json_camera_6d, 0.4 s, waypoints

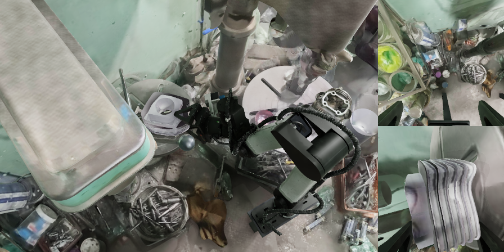R -17 -14 988, -85 -14 50, 36 53 77, 79. L -433 195 639, -22 0 97, 87 -46 20, 94. Camera 947, 0 -41 -91
{"right": {"position": [-0.017, -0.014, 0.988], "rotation": [0.373, -0.835, 0.404, 0.361, 0.531, 0.766], "gripper": 0.079}, "left": {"position": [-0.433, 0.195, 0.639], "rotation": [-0.446, -0.889, -0.105, 0.866, -0.458, 0.199], "gripper": 0.094}}

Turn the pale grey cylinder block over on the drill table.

{"right": {"position": [-0.035, -0.025, 0.990], "rotation": [-0.087, -0.900, 0.426, 0.400, 0.361, 0.843], "gripper": 0.039}, "left": {"position": [-0.433, 0.195, 0.638], "rotation": [-0.446, -0.889, -0.105, 0.867, -0.458, 0.198], "gripper": 0.094}}
